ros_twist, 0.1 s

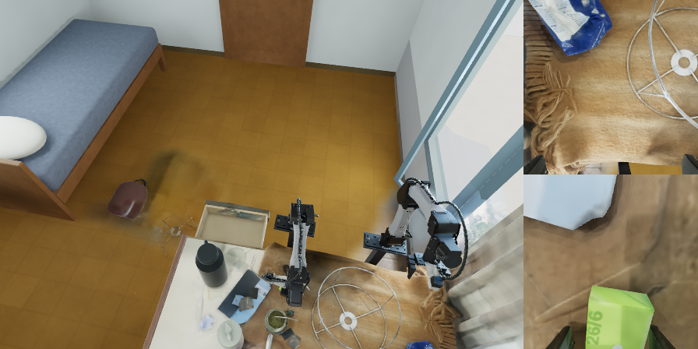R 339 -213 20, -3 -17 -99, -99 11 1, 54. L 271 275 305, 47 0 -88, 0 -100 -1, 93. Camera 787 -227 1500, -58 -13 -81, -22 97 0

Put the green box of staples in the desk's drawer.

right_twist: {linear: {x: 0.003, y: -0.003, z: 0.004}, angular: {x: 0.00, y: 0.00, z: 0.00}}
right_gripper: {position: 0.053}
left_twist: {linear: {x: 0.000, y: 0.000, z: 0.000}, angular: {x: 0.00, y: 0.00, z: 0.00}}
left_gripper: {position: 0.093}
